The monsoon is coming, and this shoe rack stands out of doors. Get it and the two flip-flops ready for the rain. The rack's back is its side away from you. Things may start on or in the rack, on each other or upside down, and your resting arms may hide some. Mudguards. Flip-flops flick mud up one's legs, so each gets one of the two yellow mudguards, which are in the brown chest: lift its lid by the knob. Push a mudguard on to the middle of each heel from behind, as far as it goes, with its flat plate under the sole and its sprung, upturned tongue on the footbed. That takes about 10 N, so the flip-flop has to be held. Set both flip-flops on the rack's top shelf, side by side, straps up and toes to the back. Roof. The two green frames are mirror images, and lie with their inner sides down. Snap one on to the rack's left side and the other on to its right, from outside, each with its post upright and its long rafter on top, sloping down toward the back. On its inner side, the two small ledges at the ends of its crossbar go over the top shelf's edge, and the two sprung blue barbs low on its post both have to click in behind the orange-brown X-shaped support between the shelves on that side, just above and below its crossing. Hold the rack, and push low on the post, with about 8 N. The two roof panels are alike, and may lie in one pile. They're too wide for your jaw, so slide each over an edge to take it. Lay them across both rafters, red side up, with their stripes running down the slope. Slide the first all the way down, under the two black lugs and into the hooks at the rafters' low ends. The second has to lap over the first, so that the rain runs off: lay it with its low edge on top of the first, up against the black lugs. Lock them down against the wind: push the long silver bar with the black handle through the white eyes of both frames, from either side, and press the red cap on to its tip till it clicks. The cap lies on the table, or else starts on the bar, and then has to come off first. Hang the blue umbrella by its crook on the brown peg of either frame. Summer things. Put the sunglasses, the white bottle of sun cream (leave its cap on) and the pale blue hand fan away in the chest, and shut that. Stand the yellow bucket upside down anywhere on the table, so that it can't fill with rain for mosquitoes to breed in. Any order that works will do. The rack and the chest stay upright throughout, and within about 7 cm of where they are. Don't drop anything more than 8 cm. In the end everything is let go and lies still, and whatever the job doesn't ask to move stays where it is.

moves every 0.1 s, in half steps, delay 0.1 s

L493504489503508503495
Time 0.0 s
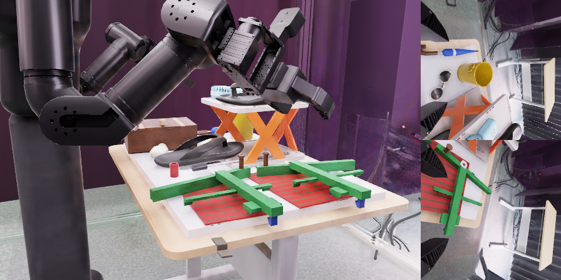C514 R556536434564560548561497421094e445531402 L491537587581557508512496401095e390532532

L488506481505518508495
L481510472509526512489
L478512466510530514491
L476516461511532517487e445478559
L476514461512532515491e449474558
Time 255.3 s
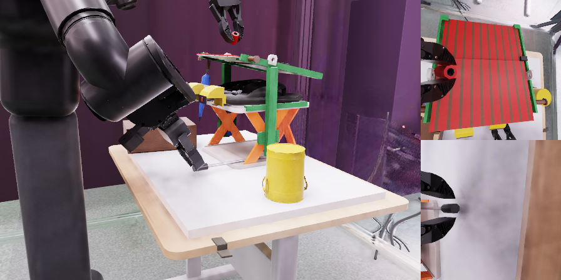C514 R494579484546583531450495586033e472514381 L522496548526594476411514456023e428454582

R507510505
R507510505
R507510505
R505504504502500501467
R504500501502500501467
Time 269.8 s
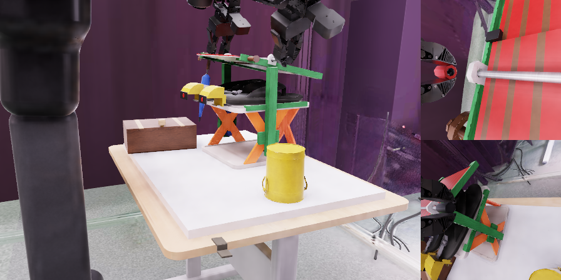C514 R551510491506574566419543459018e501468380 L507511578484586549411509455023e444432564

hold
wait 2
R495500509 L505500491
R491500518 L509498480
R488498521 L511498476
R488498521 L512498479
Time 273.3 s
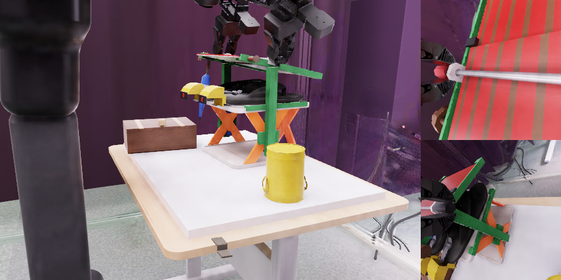C514 R548510497506575566419543459019e503469384 L512511569483586549412509454024e450432555

R500500500500500500518 L500500500500500500515
R504500495498502499507 L500500500500500500506
R507500494
R507502494
R507504494
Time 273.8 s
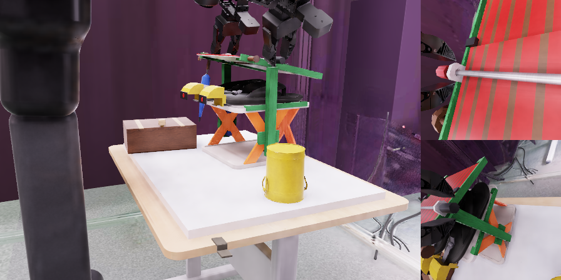C514 R547509498506574566420543459037e502468383 L512511568483586549412509454039e449431556

R507504494
R504482476 L497480508
R503462456 L493460512
R512450438 L490446522
R515452429 L485444529
R517462436 L479454533
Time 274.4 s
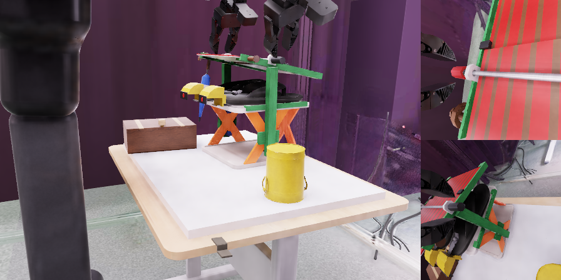C514 R547501487505575566420542458037e500465377 L510502572483586549411508454039e446427557

R516474450 L478466532
R512484462 L480476527
R510488467 L486480520
R509492480 L487484517e484476498
R506498489 L487486517e486478497
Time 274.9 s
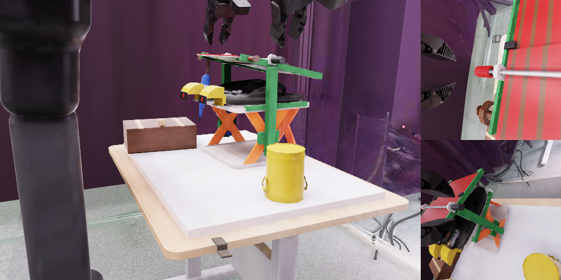C514 R549496479506575566420543459037e497463371 L505497577483586548412508454039e440422561

R507500494 L492486516
R507500494 L493492512
R507500494 L493492512
R505500493 L493490512
R505500493 L493492512
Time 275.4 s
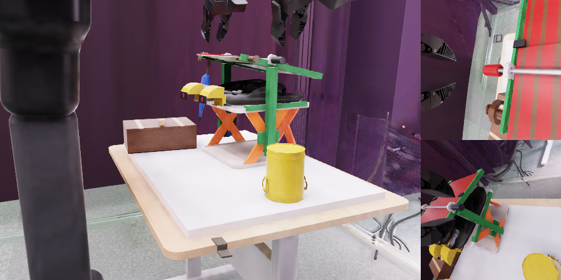C514 R549496479506575566420543459037e497463371 L503494580483586549412509454039e437419561

R504500495 L495494509
R504500495 L498496506e496488494
R504500495 L499498504e498490493
R504500495 L501494504
R504500495 L501498504
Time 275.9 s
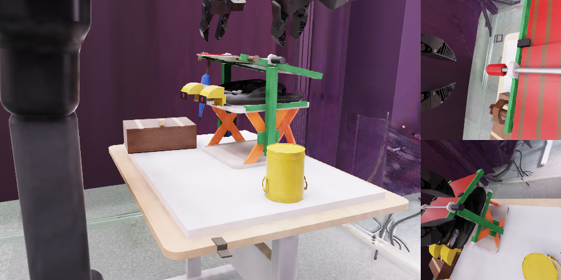C514 R549496479506575566420543459037e497463371 L503494581483586549412509454039e436417561

R504500495
R503500497
hold
hold
hold
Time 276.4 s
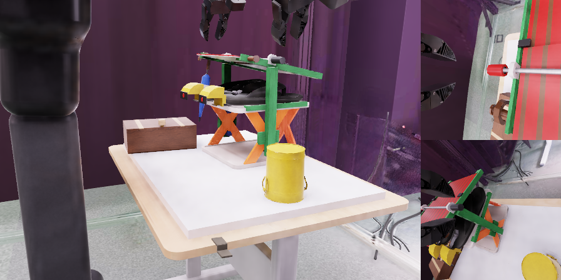C514 R549496479506575566419543459037e497463371 L503494581483586549412509454039e436417561

hold
hold
hold
hold
hold
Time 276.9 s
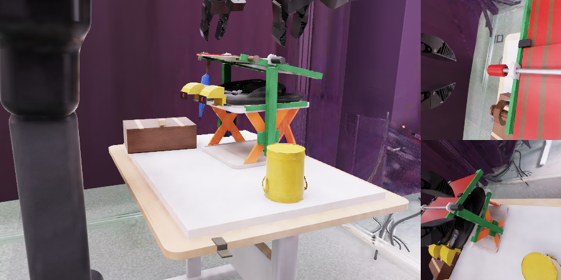C514 R549496479506575566419543459037e497463371 L503494581483586549412509454039e436417561

hold
hold
hold
hold
hold
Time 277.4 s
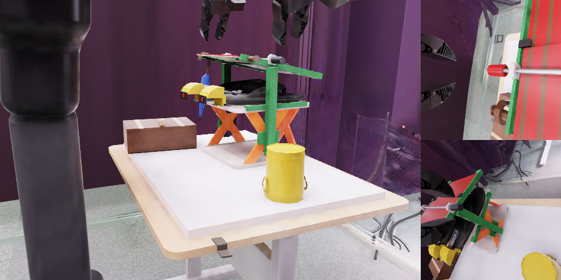C514 R549496479506575566419543459037e497463371 L503494581483586549412509454039e436417561

done
